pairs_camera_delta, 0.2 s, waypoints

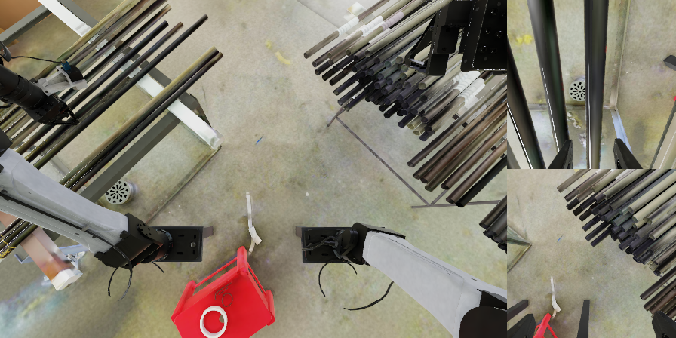R 264 -151 277, 0 -25 97, 100 0 0, 95. L -499 -140 554, 2 23 97, 76 63 -17, 36. Camera 539, -1 -23 -97

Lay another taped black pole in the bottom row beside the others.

R: position x=+0 y=+0 z=+0 | L: position x=+7 y=-3 z=+7 rotation rx=-0.2 ry=+0.2 rz=+0.4 grip=-1
